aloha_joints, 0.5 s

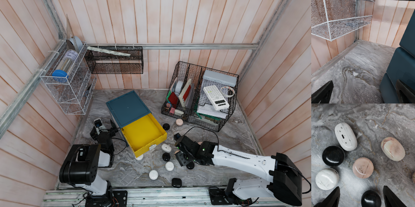R joints 56 77 48 -39 11 23, 188 -82 78, 36 20 -91, 51 -86 1, 66. L joints 0 91 13 69 -23 -9, 363 370 110, 91 38 -15, 40 -92 7, 97. Camera -111 66 888, 63 -1 -78, -2 -100 0
[-0.008, 1.590, 0.227, 1.206, -0.395, -0.149, 1.00, 0.980, 1.341, 0.833, -0.681, 0.200, 0.407, 0.68]

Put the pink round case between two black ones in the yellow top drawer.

[-0.008, 1.590, 0.227, 1.206, -0.395, -0.149, 1.00, 0.912, 1.527, 0.763, -0.409, 0.156, 0.361, 0.69]
